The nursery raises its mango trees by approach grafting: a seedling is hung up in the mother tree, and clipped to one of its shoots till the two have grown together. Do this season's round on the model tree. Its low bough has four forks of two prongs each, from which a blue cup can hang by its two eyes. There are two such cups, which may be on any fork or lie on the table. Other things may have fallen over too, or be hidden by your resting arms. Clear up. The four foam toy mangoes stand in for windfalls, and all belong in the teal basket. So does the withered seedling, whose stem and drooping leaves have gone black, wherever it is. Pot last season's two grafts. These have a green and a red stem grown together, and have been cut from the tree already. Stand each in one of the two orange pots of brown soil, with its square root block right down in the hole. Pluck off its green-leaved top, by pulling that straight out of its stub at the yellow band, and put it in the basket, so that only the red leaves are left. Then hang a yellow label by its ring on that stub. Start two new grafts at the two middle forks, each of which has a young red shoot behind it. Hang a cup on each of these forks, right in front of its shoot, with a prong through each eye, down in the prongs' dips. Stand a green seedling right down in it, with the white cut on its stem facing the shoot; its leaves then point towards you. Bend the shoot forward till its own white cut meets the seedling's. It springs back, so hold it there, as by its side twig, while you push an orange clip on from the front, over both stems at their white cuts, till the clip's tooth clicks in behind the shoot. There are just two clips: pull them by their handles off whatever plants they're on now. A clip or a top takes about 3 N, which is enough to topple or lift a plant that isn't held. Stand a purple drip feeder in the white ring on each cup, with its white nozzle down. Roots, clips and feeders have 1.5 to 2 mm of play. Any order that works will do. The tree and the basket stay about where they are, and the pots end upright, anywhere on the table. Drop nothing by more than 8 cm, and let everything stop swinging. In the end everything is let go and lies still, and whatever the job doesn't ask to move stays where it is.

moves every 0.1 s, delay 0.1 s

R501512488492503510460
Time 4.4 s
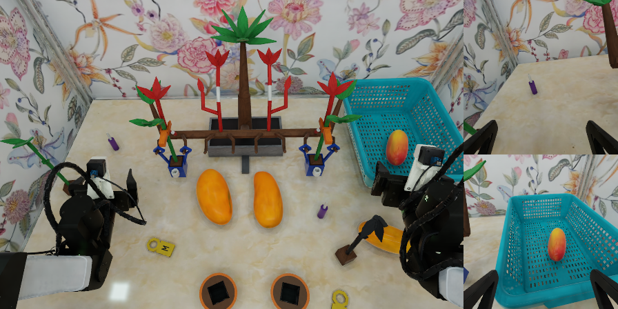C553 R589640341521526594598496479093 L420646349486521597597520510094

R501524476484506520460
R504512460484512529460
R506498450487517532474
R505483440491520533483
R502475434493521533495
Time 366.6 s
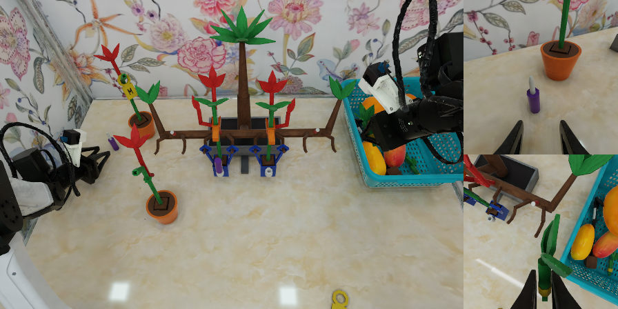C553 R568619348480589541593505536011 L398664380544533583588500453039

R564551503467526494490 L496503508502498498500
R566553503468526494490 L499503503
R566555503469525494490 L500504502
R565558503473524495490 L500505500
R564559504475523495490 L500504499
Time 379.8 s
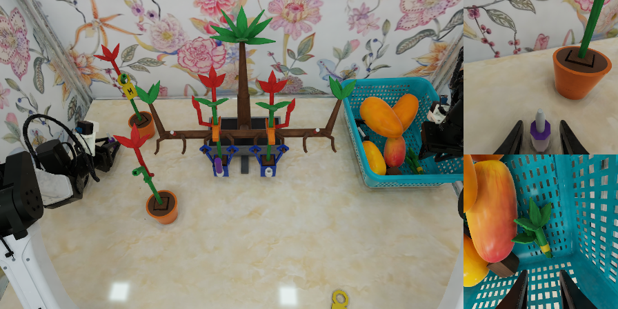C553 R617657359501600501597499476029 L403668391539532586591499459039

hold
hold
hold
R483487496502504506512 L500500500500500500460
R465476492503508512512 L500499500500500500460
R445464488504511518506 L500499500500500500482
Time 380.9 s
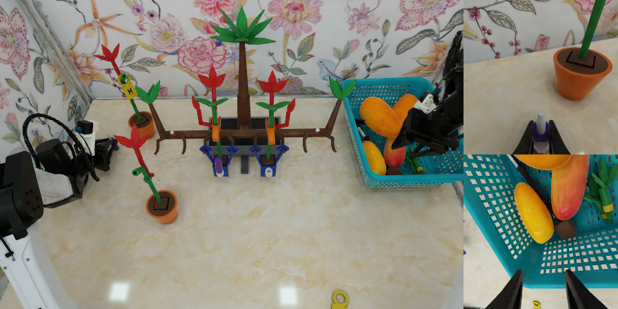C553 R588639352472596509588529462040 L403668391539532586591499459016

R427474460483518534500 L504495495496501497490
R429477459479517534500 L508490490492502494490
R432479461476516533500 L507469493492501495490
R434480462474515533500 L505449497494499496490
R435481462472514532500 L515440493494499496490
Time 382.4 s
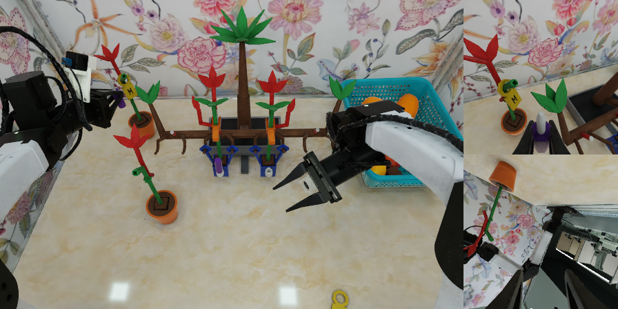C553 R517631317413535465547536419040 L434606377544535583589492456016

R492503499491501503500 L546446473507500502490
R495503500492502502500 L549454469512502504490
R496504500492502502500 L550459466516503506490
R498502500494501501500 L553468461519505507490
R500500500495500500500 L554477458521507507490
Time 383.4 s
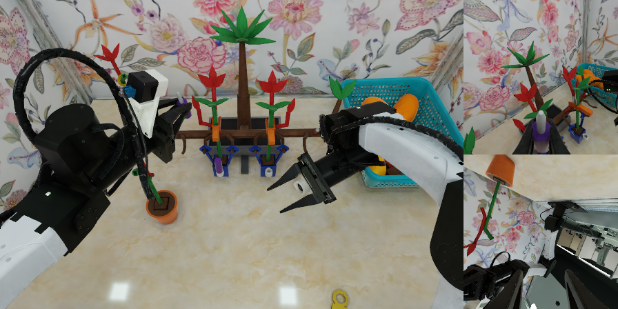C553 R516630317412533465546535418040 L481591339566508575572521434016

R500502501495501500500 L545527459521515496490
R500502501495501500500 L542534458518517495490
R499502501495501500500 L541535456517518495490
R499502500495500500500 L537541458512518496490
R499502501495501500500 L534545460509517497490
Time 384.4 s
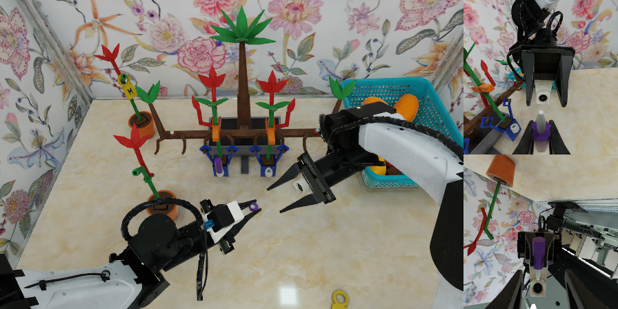C553 R516630317412533465546535418040 L507629311589503545542531415016

R500502501495501500500 L501501492503503498490
R499502500495500500500 L500501493502502499490
R499502500495500500500 L500502493
R499502501495501500500 L499501497500501499490
R499502501496501500500 L499498500500499498490
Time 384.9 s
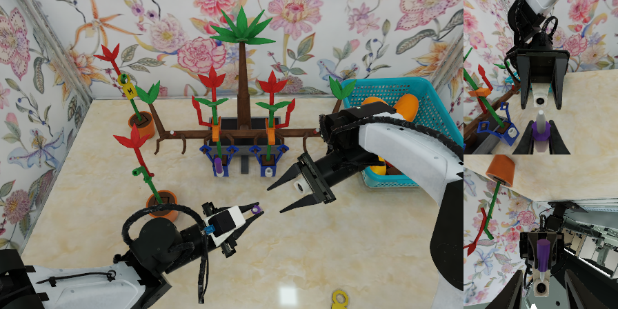C553 R516630317412533465546535418040 L507629311590500544542532415016

R499502501496501500500 L499498500
R499502501496501500500 L499498500
R500502501496501500500 L499498499
R500502501496501500500 L499498499
R499502501496500500500 L499498499
R499502500496500500500 L499498499
R500502501496500500500 L499498499
R500502501496500500500 L499498499
R500502501496500500500
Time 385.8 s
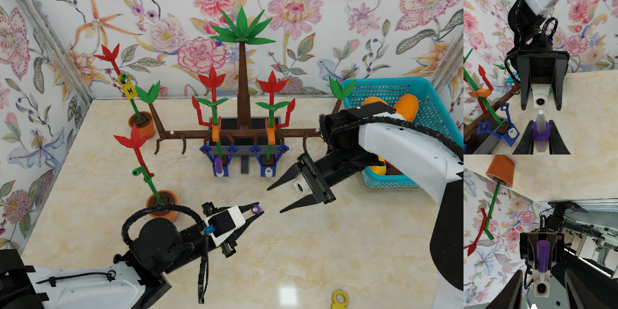C553 R516630317412533464546534418040 L507628311590499544542532415016

R499502501497500500500
R499501501497500500500 L499502499
R499501501497500501500 L500504499
R499501501497500501500 L500504499
R499501501497501500500 L500504499
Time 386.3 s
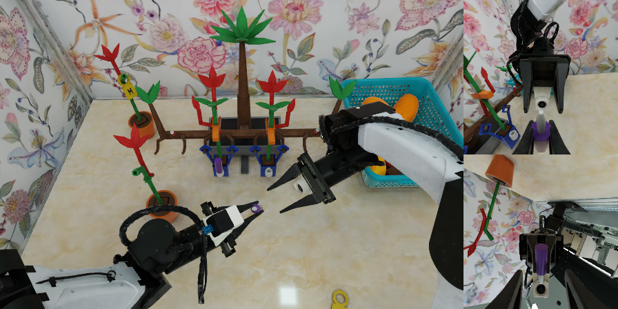C553 R516630317413533464546534418040 L507627310589498545543532416016

R499501501497501500500 L500504499
R499501501497501500500 L500504500
R500501501497500501500 L500504499
L500504499
R490501500497501501500 L500504500
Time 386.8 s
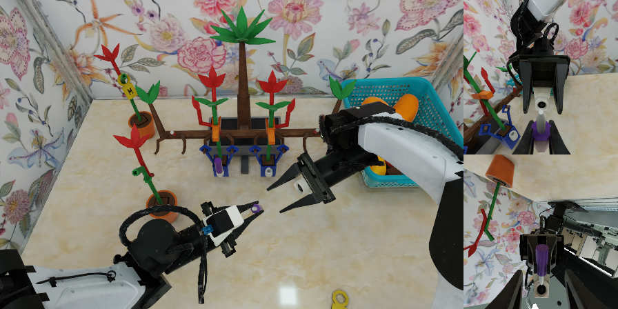C553 R516630317413533464546533418040 L507627310589498545543532416016

R481501499496502502500 L500504500
R474503494496501502500 L500504500
R473502488497500502500 L500504500
R478498486 L500504500
R483496485499500503500 L500504500
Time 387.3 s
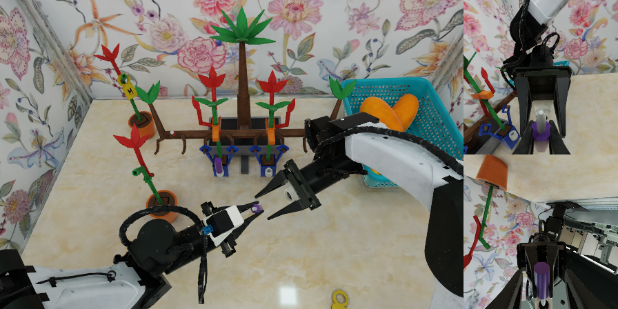C553 R509634315413532462547529417040 L507627310589498545543532416016

R489494491 L500504500
R493494497 L500504499
R497494500 L500504499
R499494499 L500503500
R499495500501500502500 L500502500
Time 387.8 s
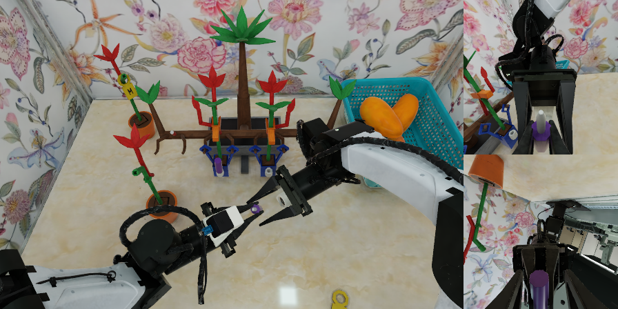C553 R505634313413532462547529416040 L507627310589498545543532415016

R499495503 L500502500
R499495503 L500502500
R499495503 L500502500
R499496502 L500502500
R499496502 L500502500
R499497501 L500502500
R499497501 L500502500
R499497501 L500502500
R500497501 L500502500
R500497501
R499497501
R499497501
R499497501
R499497501
R499497501
R499497501501500501460
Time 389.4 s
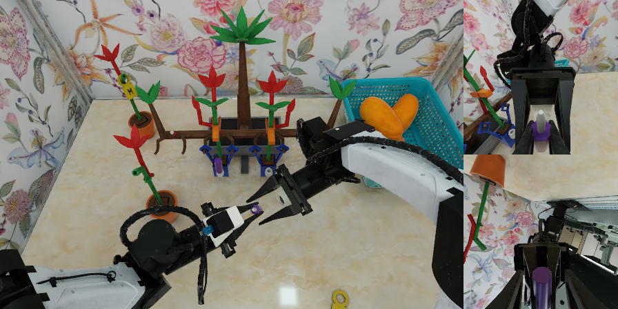C553 R505634313413532463547530417040 L507628310589499545543531415016

R500497501501500501460
R500497501500500501482
R499497501500500502485
R499497500500500502485
R499497500500500502485
R500497501
R500497501
R499497500
R499497500
R499497500
R499497500
R499497500
R499497500
R500497501
R500497501
R499497500
R499497500
R499497500
R500497500 L500500500500500500520
R499497500 L500500500500500500520
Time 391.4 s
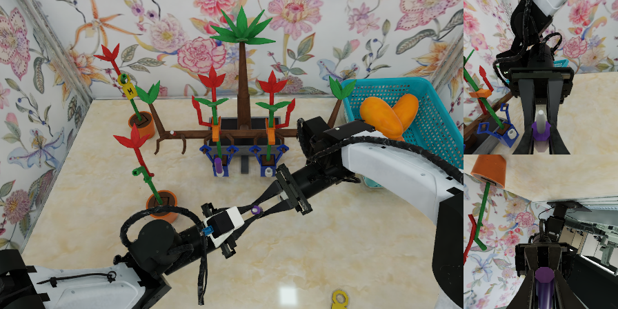C553 R505634313413532463547530417016 L507628310590499544543531415017

R499497500 L500500500500500500517
R499497500
R500497500
R500497500
R500497500
R499497500
R499497500
R499497500
R499497500 L490507491498502502500
R499497500 L479516482495504505500
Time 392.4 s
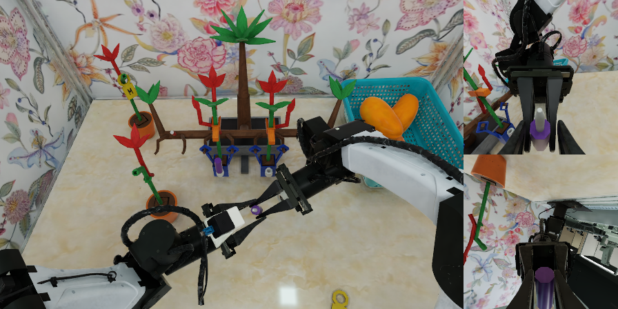C553 R505634313413532463547530417016 L507629310590500544542531415034

R501502503509499500490 L463520481490500504500
R503507506518499498490 L454519484488496502500
R505508509528498496490 L465528506481489502500
R506507510534498495490 L478540525474484504500
R506504513539498495490 L489552535470482506500
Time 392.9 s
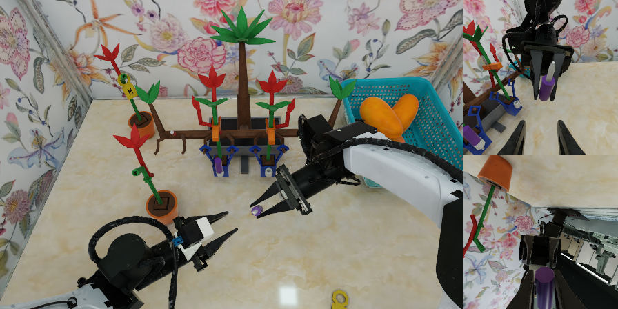C553 R506635315414540468548542423016 L493637308586511550547521414034

R507503515542499494490 L490554538470480507500
R507504516543499493490 L490545535475481506500
R506504518544500492490 L491537531479483505500
R506502521544500492490 L493526525485487503500
R506501524545501491490 L495518519490490502500
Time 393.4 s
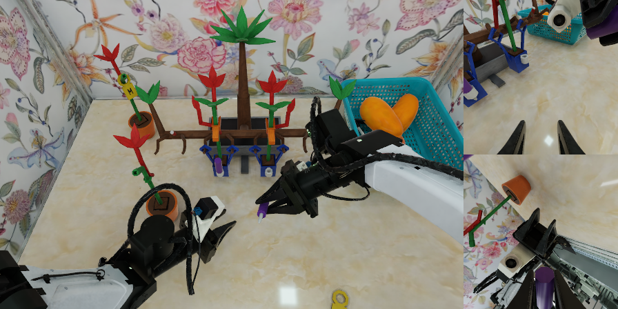C553 R509636317419558489555567449016 L491655320572538558562501422034

R506500526545502491490 L496509512494493501500
R506498527546502491490 L498502508497495500500
R505496529546503491490 L498498507499496499500
R505492531547503491490 L499497506500497499500
R504490533547504490490 L501495504501498498500
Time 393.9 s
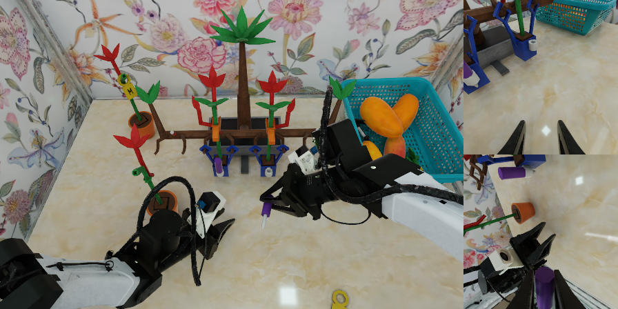C553 R512638322427566518564575483016 L491658322569542559566499424034

R504487534547505490490 L502494503502499498500
R504485535547506490490 L502494503502499498500
R505483536547507490490 L501494503502499498500
R505480537547509489490 L501494503
R505477537548510489490 L501495503
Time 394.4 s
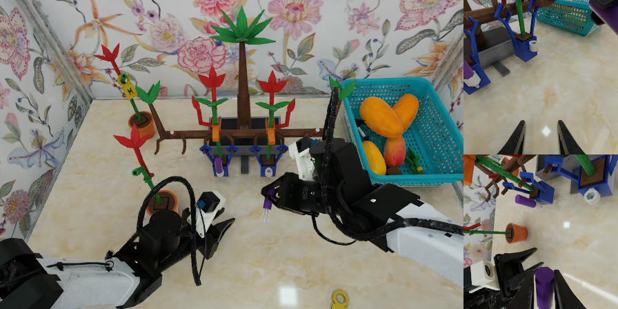C553 R513639328438562548575564514016 L491658322569542559566499425034

R505478537546512487490 L501495503
R507480537545513487490 L500495504
R508477537544516486490 L500495504
R510479536542518486490 L500495503
R512479533540521486490 L501495503
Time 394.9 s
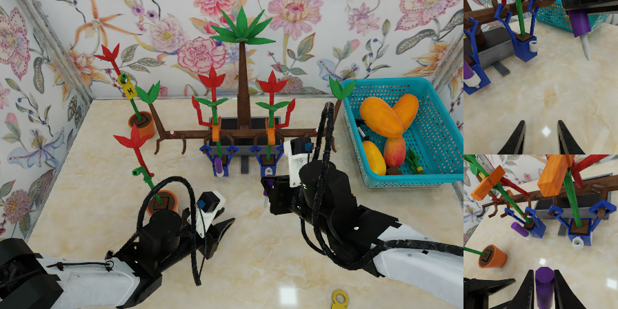C553 R514639337454546576588536531016 L491658322569542559566499425034

R514477531539523487490 L501495503
R514471531538526489490 L501495503
R513466531537527491490 L501495503
R513471528532528493490 L500495503
R512475526529527495490 L500495504
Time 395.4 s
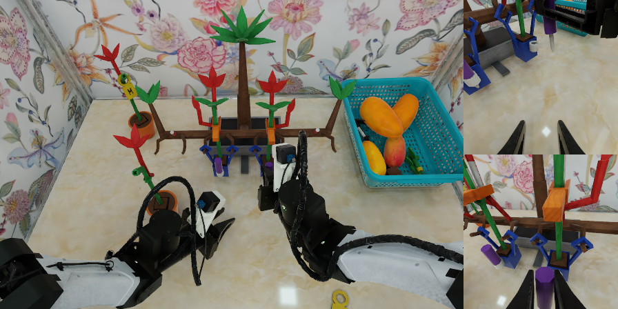C553 R515641346480523595598505519016 L491658322569542559566499425034

R510478524524524499490 L500495504
R509482520520521501490 L501495503
R509483515515516503490 L501495503
R507484510512512504490 L501495503
R506484505509509505490 L501495503
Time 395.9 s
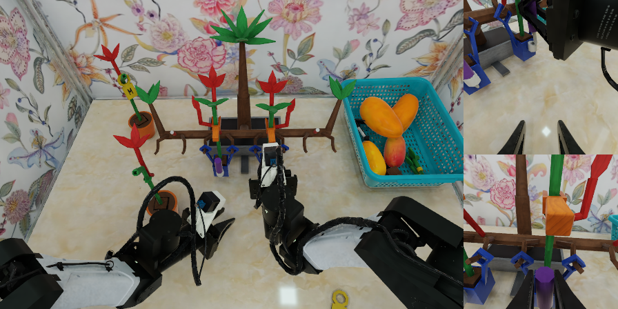C553 R515641353499507600600495501016 L491658322569542559566499425034

R505486503507507505490 L501495503
R505488501506505504490 L500495503
R504490500505504504490 L500495504
R504493500503503503490 L500495503
R504495500502503503490 L501495503
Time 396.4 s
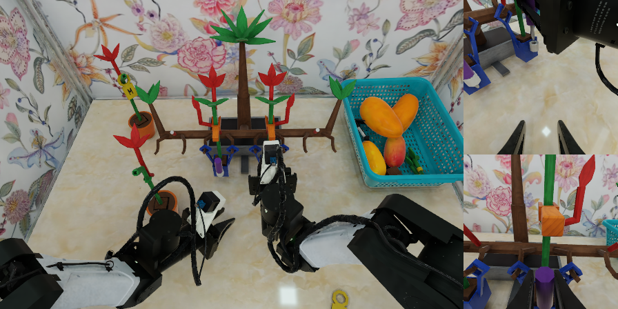C553 R515639354501504600600496499016 L491658322569542559566499425034

R504496500502503503490 L501495503
R504496500502503503490 L501495503
R504495500502503503490 L500495503
R504495500502503503490 L500495503
R504495500502503503490 L500495504
R504494500503503503490 L501495503
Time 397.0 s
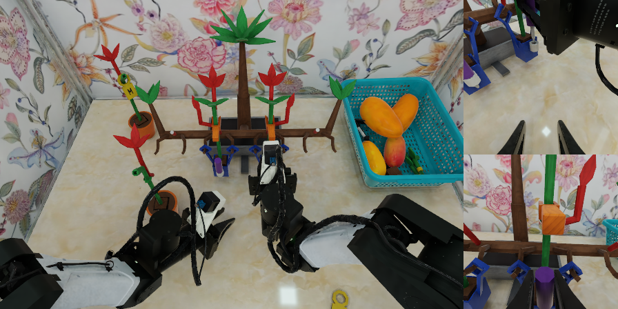C553 R515640354501504600600495499016 L491658322569542559566499425034

R504494500503503503490 L501495503
R504494500503503503490 L501495503
R504494500503503503490 L500495503
R503494500503503503490 L500495504
R503494500503503503490 L500495503
R503494500503502503490 L501495503
R503494500503502503490 L501495503
R503494500503502503490 L500495503
R503494499501502506490 L501494504502499498500
R504493499498502509490 L501493504502499498500
R504501499497502507490 L501493504502499498500
R503505499497502504490 L501494503502499498500
R503503500499502503490 L502494503502499498500
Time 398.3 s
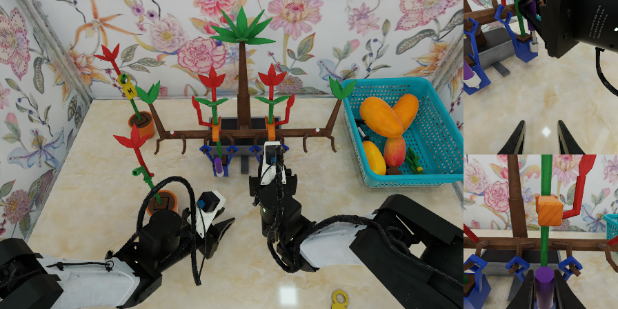C553 R516642354502508600600497498016 L491658322569541559566499425034

R502502500500502503490 L501494503502499498500
R502498500502502504490 L501495503
R502495501504502505490 L500495504
R504501498505502505490 L500495503
R505508495506502504490 L500495503
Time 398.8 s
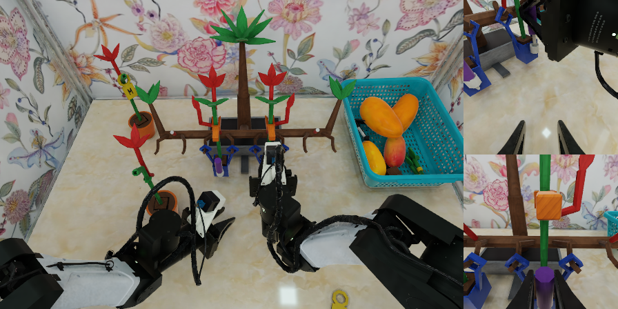C553 R516642354502508600600499498016 L491657322569541560566499425034

R506518495504502502490 L501495503
R506525494502502500490 L501495503
R505516495502502500490 L501495503
R504507496503502501490 L500495503
R505504496 L500495503
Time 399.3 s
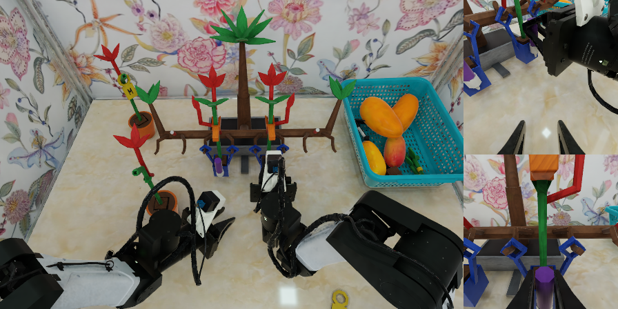C553 R516648353502505600600500498016 L491657322569541560566499425034

R504504496 L500495503
R502501498 L501495503
R500497500501500501490 L501495503
R500497501 L500495503
R500497500 L500495503
R501497500 L500495503
R501497500 L501495503
R501497500 L500495503
R501497500 L500496503
R501497500 L500496503
R501497500 L501496503
R501497500 L501496503
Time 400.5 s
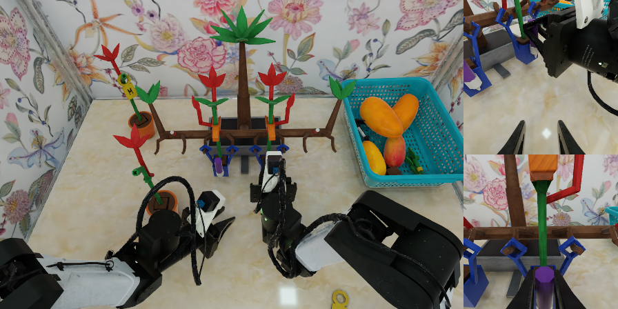C553 R516648353502505600600501498016 L491657322569540560566499425034

R501497500 L500497503
R500497500 L500497503
R500497500 L501497503
R500497500 L501497502
R500497500 L501497502
R500498500 L500496503
R500498500 L500496503
R500498500 L500496503
L501496502
L501496502
R500499500500500500520 L501496502
R500499500500500500520 L500496503
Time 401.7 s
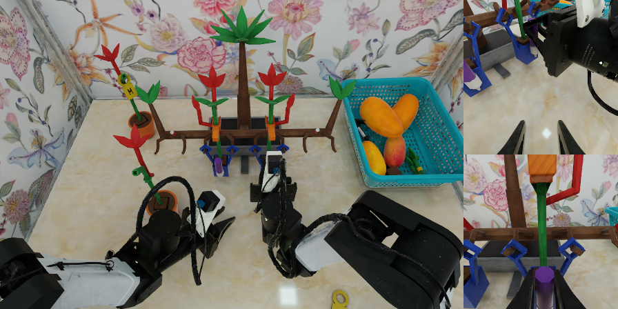C553 R516648353502504600600501498018 L491657322569540560566499425034

R500499500500500500517 L500496503
L500496502
L501496502
L501496502
L500496502
L500496502
L501496502
L501496502
R505497487501503502500 L501496502
R510494474502505504500 L501496502
R505507461496500497500 L501496502
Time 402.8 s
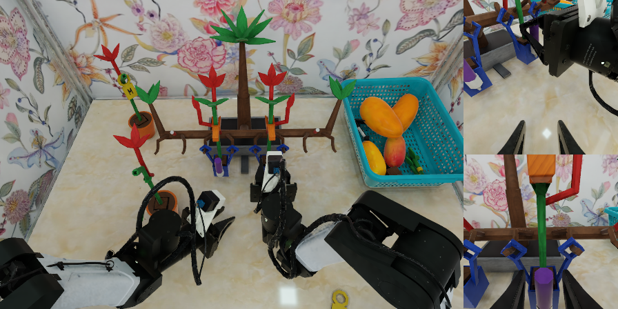C553 R517648351503504600600501497035 L491657322569540560566499425034

R498520456491494490500 L501496502
R511521456483487482500 L500513492487495501515
R528520457477482475500 L501530482474491503515
R546502460477481480500 L512532469465490505509
R553491464477481487500 L521527461462489506500
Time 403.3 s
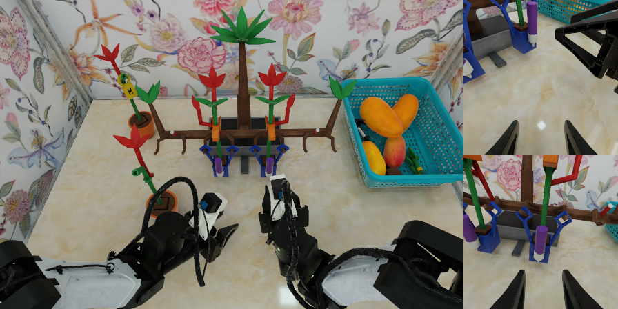C553 R523645334489519597598488513035 L493662318566552555569489428049

R555491466479483492500 L526524453462487511500
R553497464478484494500 L525527449462485516500
R550490467482487496500 L521526446465481523500
R548480471485491499500 L517526446469478529500
R542475476489495500500 L516519445478476533500
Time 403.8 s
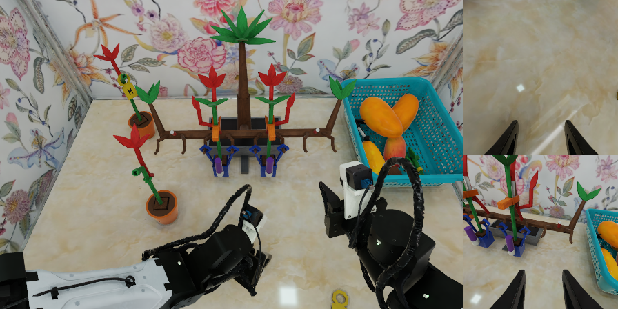C553 R549625324480525595597494522035 L513664298553578533577472442049

R536471480492498502500 L515511447486475535500
R525485485493498500500 L521503448496477532500
R518493489494499500500 L526497451504479528500
R505505494493498499500 L527498457509482522500
R499506496495497499500 L526499464511485517500
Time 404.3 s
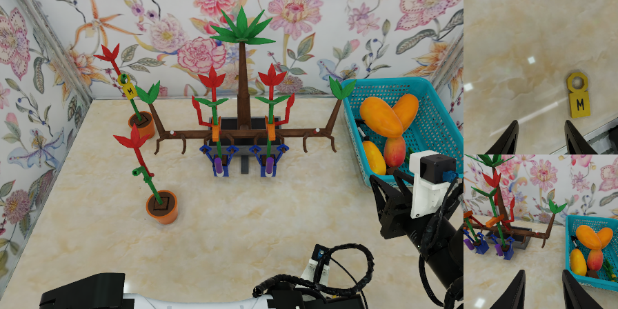C553 R562612318482523596598499519035 L536664276528591532589487456049

R497503499496497499500 L512505479510488513500
R498501500 L503508490509491511500
R497501500 L488507502507493510500
R498502501 L485504507506495509500
R498502501 L484501507505497508500
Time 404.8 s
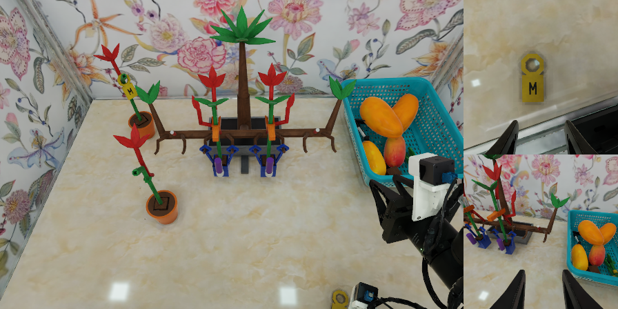C553 R562613317480526594598499521035 L547666265520590540593495464049

R499502501 L486501506505498507500
R499502501 L490499506503498505500
R499502502 L493498506502499503500
R499502501 L493498506502499503500
R499502502 L493498504502499504500
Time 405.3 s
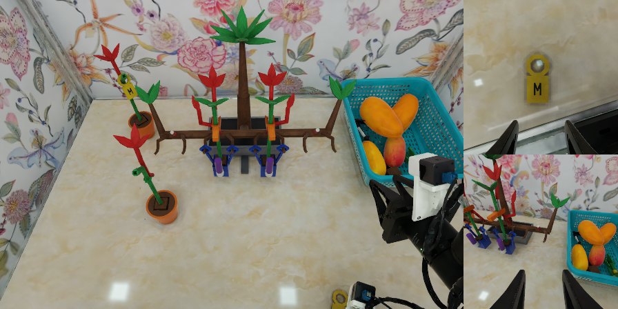C553 R562613317480526594598499521035 L547665265519589540593496465049

R499502502 L492498504502499504500
R499502502 L492498504502499504500
R499502502 L492499504502499504500
R499502502 L491499504502499504500
R499502502 L491499504502499504500
R499502501 L491499504502499504500
R500500501 L491499504502499504500
L491499504502499504500
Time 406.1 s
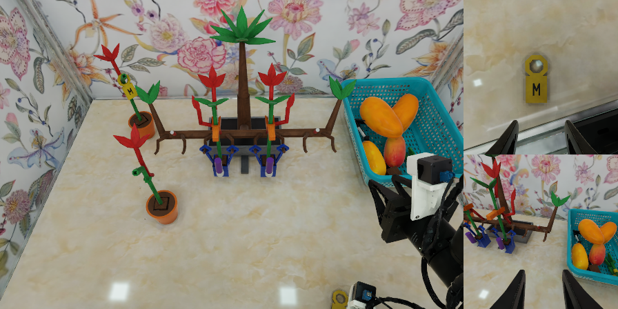C553 R562614318480528594598499521035 L547665265519589540593496465049

L492499504502499504500
L493499504502499504500
L495498504502499503500
L497498503
L498499503
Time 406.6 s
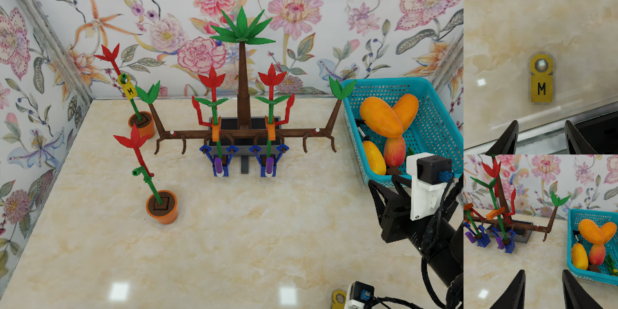C553 R562614318480528594598499521035 L545665265517590541594499465049

L498500503
L498500503
L498500502
L499500502
L498500502
L498500502
L499500502
L499500502
L499500502
L499500502
R500501499499500500500 L502510509502500500500
R500503498 L506521515503501500500
R500503498 L505529518503501500500
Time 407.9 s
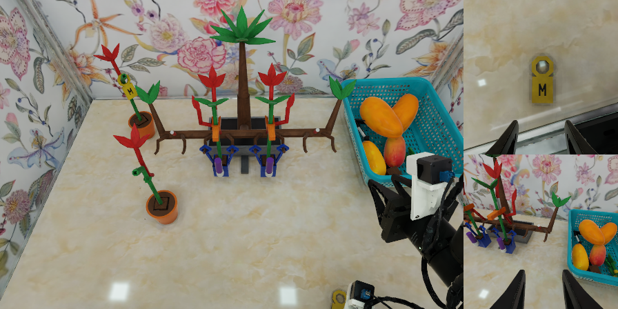C553 R561613318480527594598499521035 L546665267518589542594498466049

R500504498 L502535519502501502500
R501504499 L499533515501501503500
R501504499 L499527512501502503500
R501504499 L499518507
R501504498 L499513503
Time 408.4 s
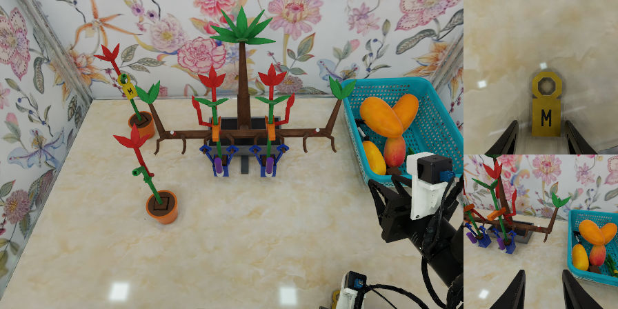C553 R561613318480527594598499521035 L547674273516589544594500467049

R501503499 L499510501
R501504499 L498509501
R500504498 L500505499500501500500
R500504498 L503500497499501499500
R500504498 L502500497
R501504499 L502501497
R501504499 L502500497
R501503499 L502500498
R501503499 L502500498
R501503499 L502500497
R501503499 L502500497
R501503499 L502501497
R501503499 L502500498
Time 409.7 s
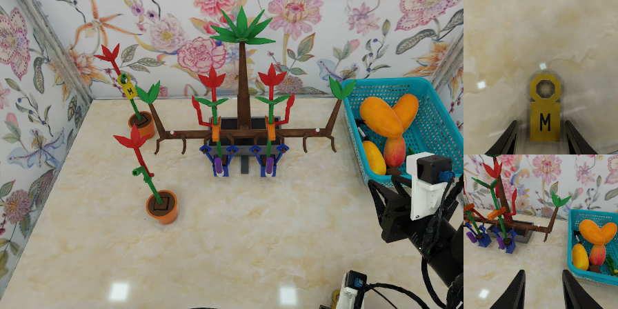C553 R561613318480528594598499521035 L547674273516588544594499466049

R501502499 L502500498
R501502499 L502500497
L502501497
L502500497
L502500498
L502500498
L502501497
R500502500 L502500497
R500502500 L502500497
R500502500 L502500498500501499495
R500502500 L502500498500501499495
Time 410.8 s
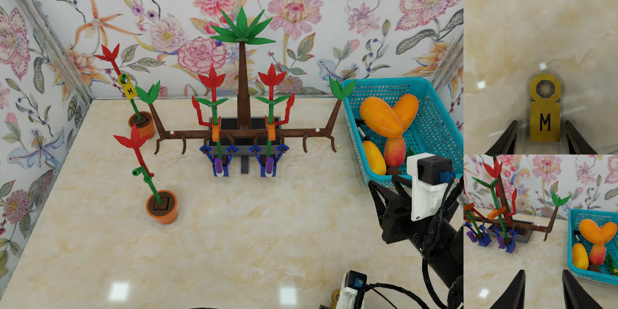C553 R561614317480528594598499521035 L547674273516588544594499466048

R500502500 L502501498500501499492
R500502500 L502501498500501499492
R500502500 L502500498500501499492
L502500498500501499492
R500502500 L502501498500501499492
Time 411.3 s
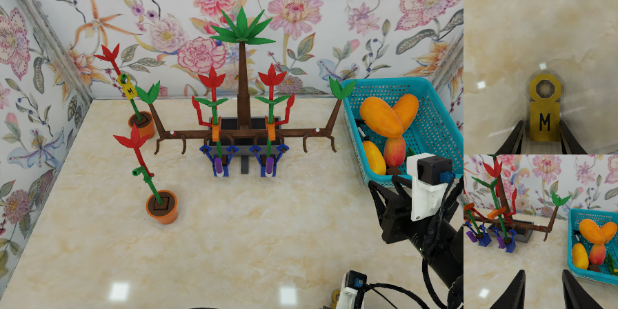C553 R561614317480528594598499521035 L547674273516588544594499466034

R500502500 L502501498500501499492
R500502500 L502500499500501499492
L502501499499501499492
L502501499500501499495
L502501498500501499495
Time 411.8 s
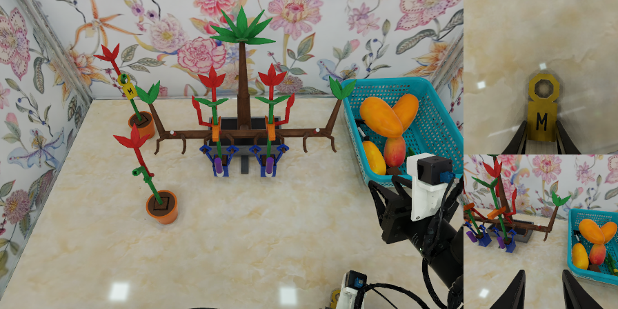C553 R561614317480528594598499521035 L547674273516588544594499466030

R500502500 L496485495499502502506
R500502500 L489470494499503505500
L491450503503504503500
L495433512507505499500
L480430519510507499500
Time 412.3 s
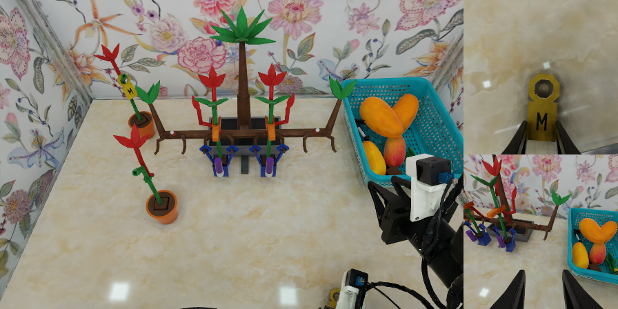C553 R561614317480528594598499521035 L545667273514588545594503465030

L462436522512509501500
L442447526513509504500
L435456527514510505500
L437460527515510502500
L439460527515509500500
